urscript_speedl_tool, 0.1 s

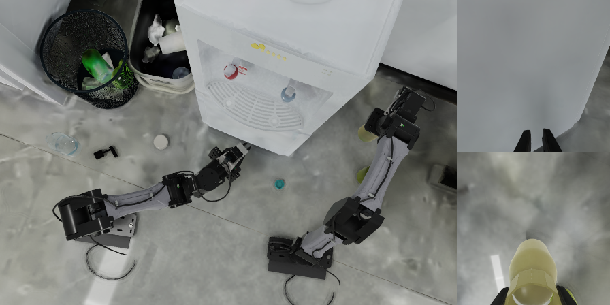R 442 1285 257, 14 96 25, 88 0 -48, 40. L 49 1254 184, 73 27 62, 64 4 -77, 12. Camera 1447, 0 99 14, 100 0 0

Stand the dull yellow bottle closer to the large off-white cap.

speedl(in_tool([-0.183, -0.057, -0.124, 0.04, -0.07, -0.13]), a=5) # right
rq_move(255) # right
speedl(in_tool([-0.152, -0.115, -0.196, -0.11, -0.73, 0.00]), a=5) # left
rq_move(111) # left
